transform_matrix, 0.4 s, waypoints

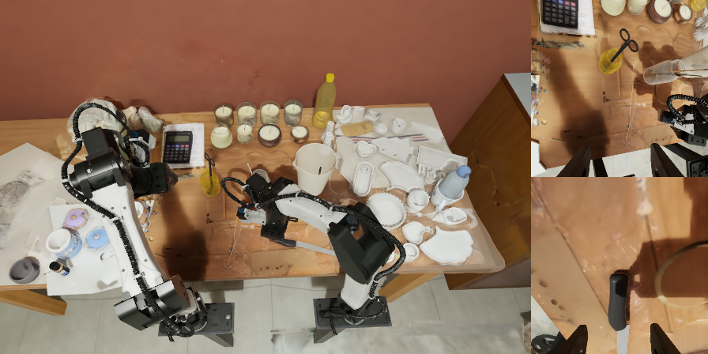R 229 -14 74, 0 1 -100, 96 -29 0, 49. L 274 256 325, 48 -28 -83, -4 -95 30, 49. Camera -139 13 1000, 52 0 -85, -4 -100 -2
right matrix: 0.294 0.956 0.005 0.229 0.956 -0.294 0.013 -0.014 0.014 0.001 -1.000 0.074; gripper: 0.049
left matrix: 0.876 -0.041 0.481 0.274 0.110 -0.953 -0.282 0.256 0.470 0.300 -0.830 0.325; gripper: 0.049

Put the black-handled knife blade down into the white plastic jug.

right matrix: 0.333 0.940 -0.069 0.227 0.920 -0.340 -0.193 -0.021 -0.205 0.001 -0.979 0.062; gripper: 0.050
left gripper: 0.050
